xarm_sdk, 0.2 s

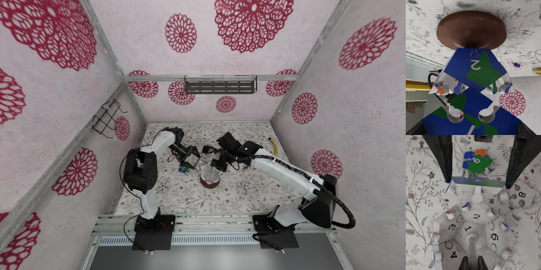R 242 8 197, 15 53 -84, 95 -31 -2, 10. L 280 98 148, -32 -71 -63, 92 -40 0, 79. Camera -56 59 799, 64 0 -77, 0 -100 0
right.set_servo_cartesian([242.3, 7.6, 196.5, -178.4, -33.2, 71.3])
right.set_gripper_position(87)
left.set_servo_cartesian([279.7, 98.2, 148.2, -179.7, 51.3, 66.5])
left.set_gripper_position(715)

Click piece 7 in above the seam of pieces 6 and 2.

right.set_servo_cartesian([241.6, 8.0, 195.6, -179.1, -32.5, 87.2])
right.set_gripper_position(0)
left.set_servo_cartesian([279.6, 98.3, 148.1, -179.6, 51.3, 66.6])
left.set_gripper_position(343)
